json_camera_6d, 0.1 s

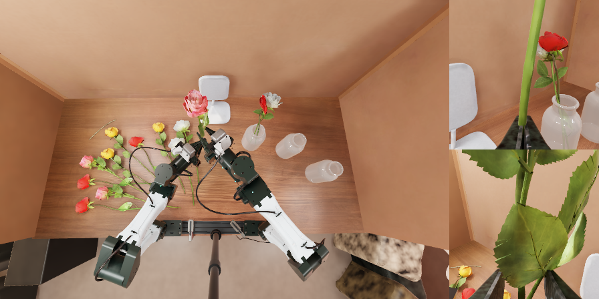R -69 -55 607, -67 -73 14, 74 -63 23, 30. L -80 -32 719, 70 -70 13, 71 68 -16, 4. Camera 998, 4 -24 -97
{"right": {"position": [-0.069, -0.055, 0.607], "rotation": [0.073, -0.258, -0.963, 0.739, -0.635, 0.226], "gripper": 0.030}, "left": {"position": [-0.080, -0.032, 0.719], "rotation": [-0.025, -0.206, -0.978, 0.714, 0.681, -0.162], "gripper": 0.004}}

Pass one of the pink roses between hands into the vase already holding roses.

{"right": {"position": [-0.072, -0.059, 0.608], "rotation": [0.071, -0.258, -0.963, 0.740, -0.633, 0.225], "gripper": 0.030}, "left": {"position": [-0.080, -0.032, 0.719], "rotation": [-0.025, -0.207, -0.978, 0.714, 0.681, -0.162], "gripper": 0.000}}
